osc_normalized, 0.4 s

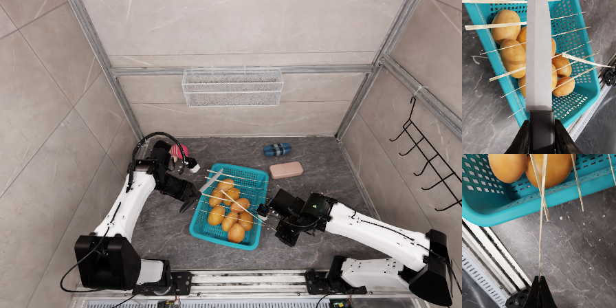R 131 -114 146, 11 18 -98, 85 -53 0, 1. L 250 192 206, 11 -60 -80, -53 -71 46, 23. Camera -133 54 883, 65 1 -76, 0 -100 -1

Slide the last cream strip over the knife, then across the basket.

[0.042, 0.243, 0.002, -0.071, 0.035, 0.308, 1.00, 0.000, 0.000, 0.000, 0.000, 0.000, 0.000, 1.00]
